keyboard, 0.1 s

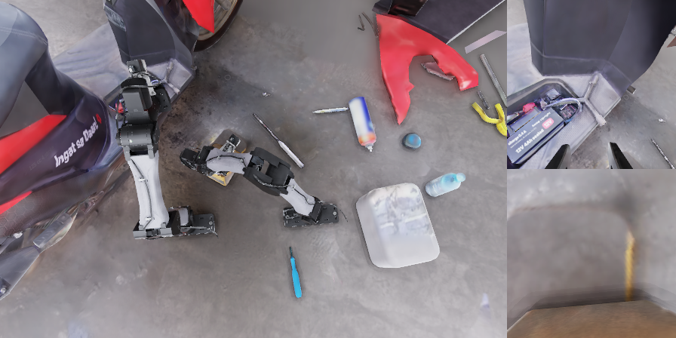R -105 1277 404, 25 85 46, 81 7 -58, 12. L -279 871 480, -8 56 82, 98 -12 17, 32. Camera 1298, 0 96 27, 100 0 0

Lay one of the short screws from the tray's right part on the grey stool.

R> a1 r6 s1 x2
